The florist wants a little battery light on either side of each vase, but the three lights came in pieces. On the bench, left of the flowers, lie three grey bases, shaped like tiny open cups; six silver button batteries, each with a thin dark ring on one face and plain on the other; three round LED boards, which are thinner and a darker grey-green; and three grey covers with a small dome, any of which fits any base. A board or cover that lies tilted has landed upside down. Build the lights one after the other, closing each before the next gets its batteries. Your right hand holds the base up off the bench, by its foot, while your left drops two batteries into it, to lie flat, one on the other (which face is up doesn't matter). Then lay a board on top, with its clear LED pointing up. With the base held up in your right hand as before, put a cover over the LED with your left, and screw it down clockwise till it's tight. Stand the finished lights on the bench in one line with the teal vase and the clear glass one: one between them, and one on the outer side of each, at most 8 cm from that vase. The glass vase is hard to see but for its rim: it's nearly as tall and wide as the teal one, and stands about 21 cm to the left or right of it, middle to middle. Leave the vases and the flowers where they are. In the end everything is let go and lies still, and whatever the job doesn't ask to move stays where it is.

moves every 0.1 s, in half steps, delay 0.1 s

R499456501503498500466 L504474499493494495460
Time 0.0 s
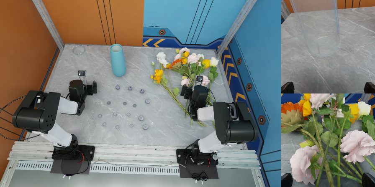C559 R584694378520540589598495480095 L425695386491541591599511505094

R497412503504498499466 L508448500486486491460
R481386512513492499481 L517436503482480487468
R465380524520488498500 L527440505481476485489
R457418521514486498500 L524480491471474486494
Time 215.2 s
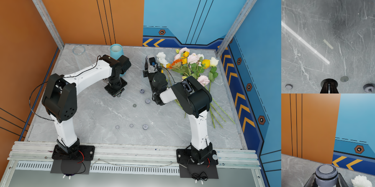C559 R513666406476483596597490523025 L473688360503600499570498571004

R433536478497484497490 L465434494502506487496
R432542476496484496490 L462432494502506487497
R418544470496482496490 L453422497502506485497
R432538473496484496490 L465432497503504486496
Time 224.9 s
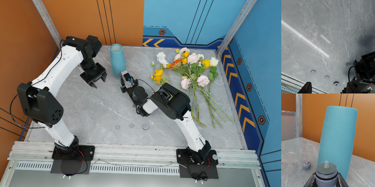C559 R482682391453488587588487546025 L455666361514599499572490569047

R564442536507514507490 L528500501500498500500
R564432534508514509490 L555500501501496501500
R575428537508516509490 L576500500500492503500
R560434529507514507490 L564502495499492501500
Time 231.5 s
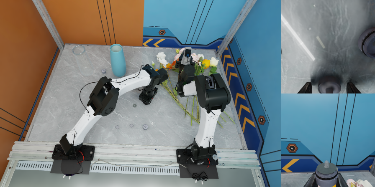C559 R571665418518485597597489480025 L517709360500600499551501586047

hold
hold
hold
L501498501500500500468
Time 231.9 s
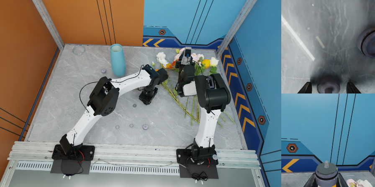C559 R571665418518485597597489480025 L517709360500600499551500586047

L501498501500500500468
L500498500500500500483
L500498500500500500487
L501498501500500500487
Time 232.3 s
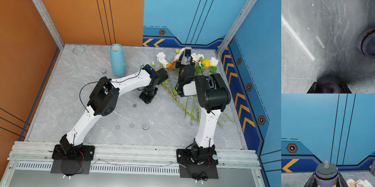C559 R571665418518485597597489480025 L517709360500600499551501586029

L500498500500500500487
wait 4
R470500497500494500490 L494468500
R441500495500486500490 L490440501501496499490
R420500493500482500490 L484416501
R401500491500478500490 L463408501500488497490
R400500486500478500490 L442410499499482496490
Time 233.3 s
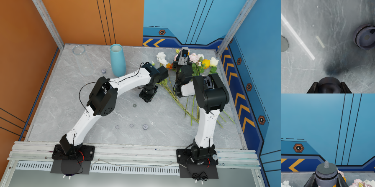C559 R563665418512484598598489486025 L516701360501600500551500586029

R406500487500480500490 L428418499497476494490
R407500482500480500490 L412436500496472496490
R409500481500480500490 L412452497493472495490
R409500478500480500490 L415462494492474494490
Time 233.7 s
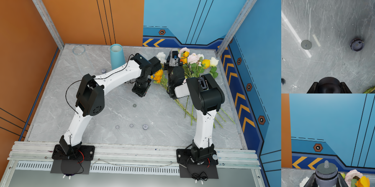C559 R548665416501484599599489497025 L504688361503600501540498592029

R410500477500480500490 L421462494493474493490
R410500474500480500490 L422460496495474491490
R412502473501480499490 L424458494493474490490
R409508473501480499490 L422460493493474490490
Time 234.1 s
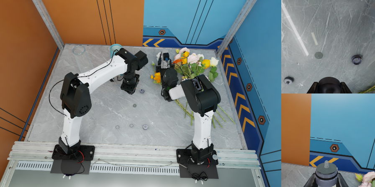C559 R534665412491484598599489507025 L491681361505600501528497596029

R408514474500480497490 L422462493492474491490
R406522478499480499490 L421464491492476491490
R407534477497480497490 L423464490492476491490
R408544474496480496490 L420466487490476493490
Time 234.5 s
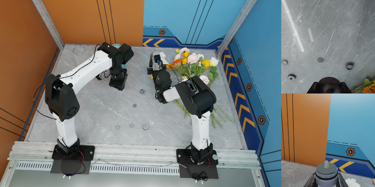C559 R520664408481482596598490517025 L478674362509600502514497599029

R408546471495480494490 L421464486490476493490
R434536479496484496490 L448480485492484494490
R436532478497486497490 L451482485492488494490
R432534473497484497490 L448484485492488494490
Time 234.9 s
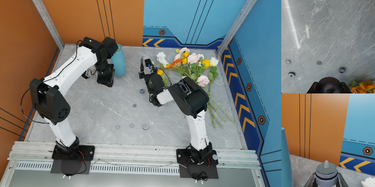C559 R509667404473483595596490526025 L467668362511599503503497600029

R415538467497480497490 L438478486492486494490
R429536470496484496490 L451482488492490494490
R430536469496484496490 L464494487493498495490
R431536466497484497490 L474506489493502495490
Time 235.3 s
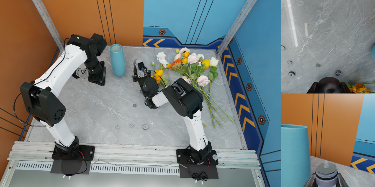C559 R498670400465483592594490533025 L457664362512599502495498600029

R419540460497480497490 L472510490496504496490
R432540465496484496490 L476510492496502496490
R435540462497484494490 L488506492
R434536461497484494490 L499506496497504494490
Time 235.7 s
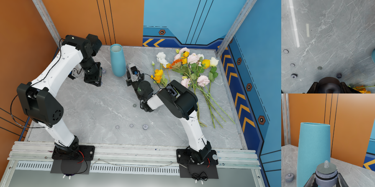C559 R488672394458483589591490541025 L454665361512599501496499600029

R424540453497480494490 L503506494496502496490
R435538459497484494490 L502506496
R437536452497482494490 L502506496
R438532448497482494490 L502506496
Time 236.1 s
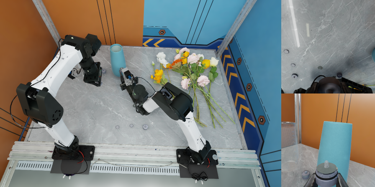C559 R478674388451483585587490548025 L454665361513599500497500600029

R429530438499480496490 L500506497
R441530448499482496490
R444530446497482494490
R446528441497482494490
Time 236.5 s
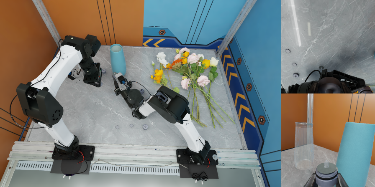C559 R469675380445482581583490555025 L454665361514599499497501600029

R442526434497480494490
R448526441497482494490
R454526447497484494490
R465526456497488494490
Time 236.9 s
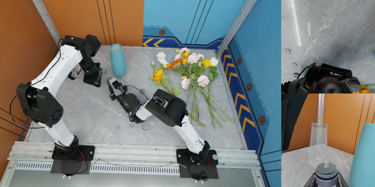C559 R462675372439482577579490561025 L454665361514599499497501600029

R468526459497488494490
R469526461497488494490
R473526465497490494490
R477526472497492494490
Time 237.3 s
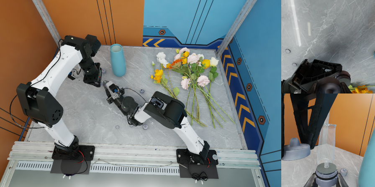C559 R459675367435482574576490564025 L454665361514599499497501600029

R478526474497492494490
R480526475499492493490
R480526475499492493490
R480526475499492493490
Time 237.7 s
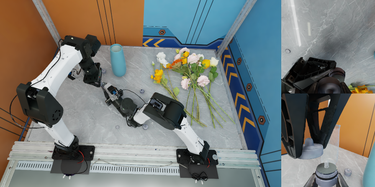C559 R457675365434482573575490565025 L454665361514599499497501600029

R482526478499492493490
R485526481499494493490
R488526487499494493490
R489526488499496493490
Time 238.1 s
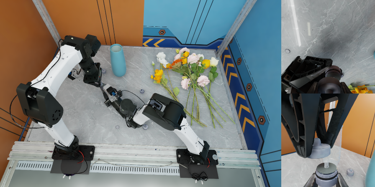C559 R456675364433482572574490566025 L454665361514599500497501600029

R489526488499496493490
R489526488499496493490
R490524490497496494490
R493518493
R496510496
R499506499
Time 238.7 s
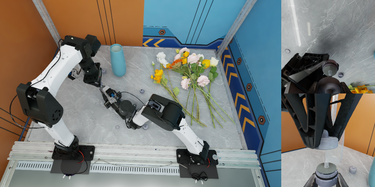C559 R455677362432484571573489567025 L454665361514599499497501600029

R499506499
R500506500
R500506500
R500506500
R500504500
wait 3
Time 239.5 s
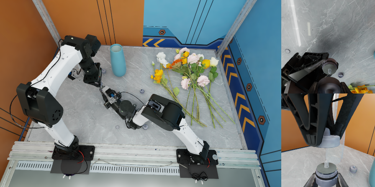C559 R455678362432485571573489568025 L454665361514599499497501600029

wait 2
L503510500
L504518499
L504520499
L504512502
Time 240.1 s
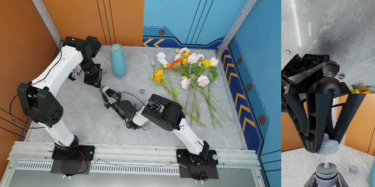C559 R455678362432485571573489568025 L454668360513599498497503600029

L505506506
L507508505
L506512503
L506514500
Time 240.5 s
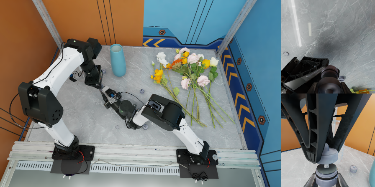C559 R455678362432485571573489568025 L454671361513599498497503600029

L506506500
L506498503
L504492502
R501496501 L504492499
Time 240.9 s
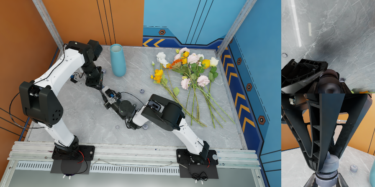C559 R455678362431486571573489568025 L454672361514599498496503600029

R501498501 L504492499
R503498503 L504492499
L503492497
L501492499
L500494500
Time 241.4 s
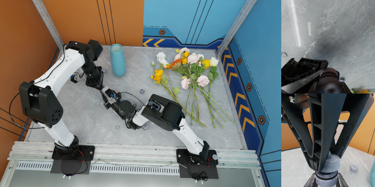C559 R455678362431486571573489568025 L455672361514599499496502600029

hold
hold
hold
hold
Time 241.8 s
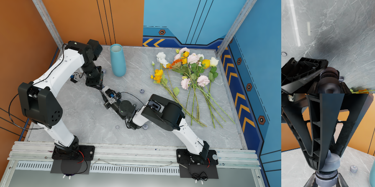C559 R455678362431485571573489568025 L455671361514599499496501600029

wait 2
L500506500
L500512500
L500518500
L501522499
L501518501
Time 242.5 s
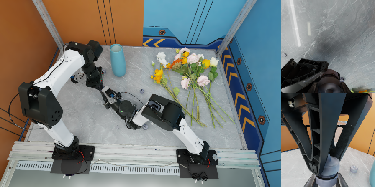C559 R455678362431485571573489568025 L455673361514599499496502600029

L501512501
R500494500 L501508501
R499494499 L501506501
R499494499 L501506501
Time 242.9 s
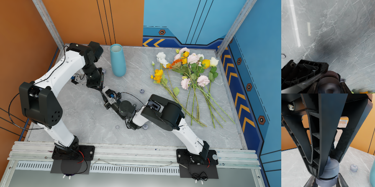C559 R455679362431485571573489568025 L455674361514599499496501600029

R500494500 L501506501
R501494501 L501504501
R500492500
R500492500
R500492500
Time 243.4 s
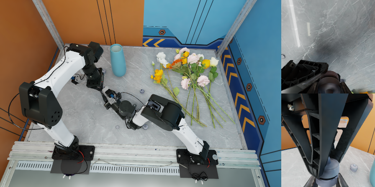C559 R455679362431486571573489568025 L455674361514599500496501600029

R500492500
R499492499
R499492499
R500492500
R500492500 L501504499500500500505
R500492500 L501504499
R500492500 L501504499504530499500
R501490499 L501502499507558499500
R501490499 L500502497511584500500
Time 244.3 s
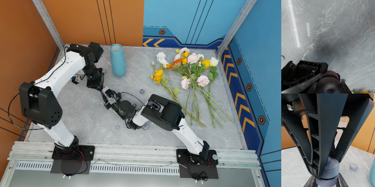C559 R455680362431487571573488568025 L455675361514599500504499600029

R500490497 L500502497511596500500
R501490499 L500502497508574500500
R501490499 L500502497506550500500
R500492500 L500500497503526500500
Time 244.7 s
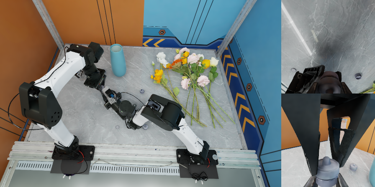C559 R455679362431486572573489568025 L455675361514599501540494592029

R500492500 L500500497500516500500
R500494500 L500500497500510500500
R500494500 L500500497500508500500
R500494500
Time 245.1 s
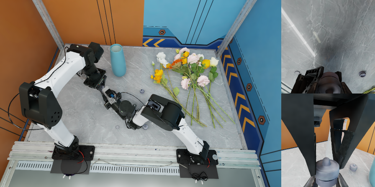C559 R455679362431486571573489568025 L455675361514599501544493590029

R500494500
R499494499
R499494499
R500496500
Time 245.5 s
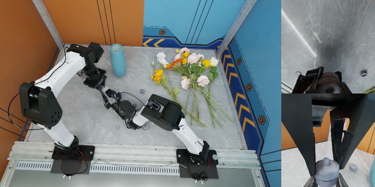C559 R455679362431486571573489568025 L455675361514599501545493589029

R500496500
R500496500
R499494499 L499502499
R500494500 L499504499
R500496500 L500504497503526500500
R500496500 L499504499506554500500
R500496500 L499504499506550500500
R501496501 L499504499503534500500
R500496500 L499504499500518500500
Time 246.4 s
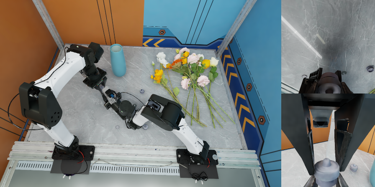C559 R455679362431486571573489568025 L455675361514599501562491578029

L499504499500510500500
R500496500 L499504499
L499504499
L499504499
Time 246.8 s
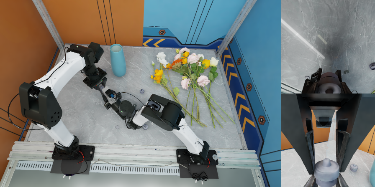C559 R455679362431486571573489568025 L455675361514599501565490576029

L499504499
R501496501 L499504499
R501496501
R501496501
R501494501
R501494501
R500494500 L499500499504542502500
R500494500 L499500499511586500500
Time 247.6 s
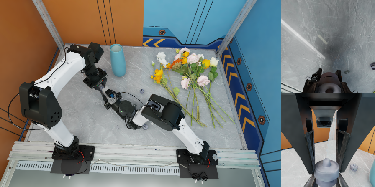C559 R455679362431486571572489568025 L455675361514599501568490573029

R501494501 L499500499517622501500
R501494501 L499500499520640501500
R501494501 L499500499520650501500
R501494499 L499500499521654502500
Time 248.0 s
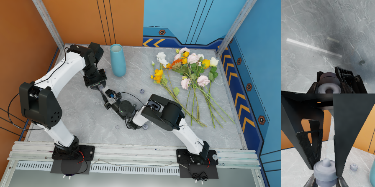C559 R455680362431486571572488568025 L455675361514599501597486521029

R501494499 L497500497521658502500
R500494500 L497500497521660502500
R501496501 L497500497521660502500
R500494500 L496500498523662504500
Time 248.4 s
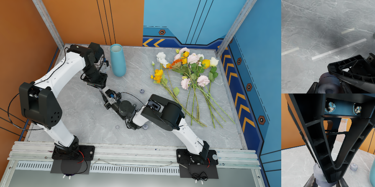C559 R455680362431486571573489568025 L456675361515599501585487449029

R500496500 L496500498517618503500
R497496497 L493500498511582506500
R496496496 L493502498507548505500
R496496496 L493502498504532504500
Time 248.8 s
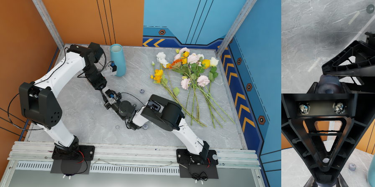C559 R455679362432486572574488567025 L456675361516599501557491419029

R496498496 L493502498503524506500
R496498496 L493500498503520506500
R496498496 L493500498501516504500
R496496496 L493500498501512504500
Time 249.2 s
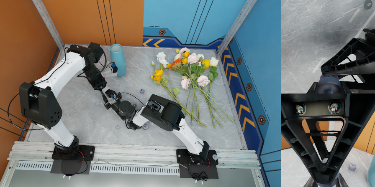C559 R455679362432486572574488567025 L456675361516599501552492415029

R496498496 L494500497501508504500
R496498496 L496500498500506503500
R496498496 L496500498
R496498496 L496500498
